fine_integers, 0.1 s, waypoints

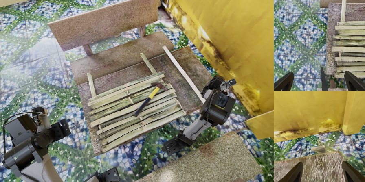R 188 -695 89, -1 -90 -44, -98 10 -18, 72. L 276 306 304, 49 0 -87, 1 -100 1, 92. Camera 17 31 927, 41 -18 -89, -41 -91 0
18778,-69497,8878,13834,-17218,10627,7170,27624,30587,30431,30319,222,7957,9200

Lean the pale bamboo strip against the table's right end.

16773,-68742,8156,13407,-19579,10072,7212,27619,30580,30442,30316,218,7962,9200
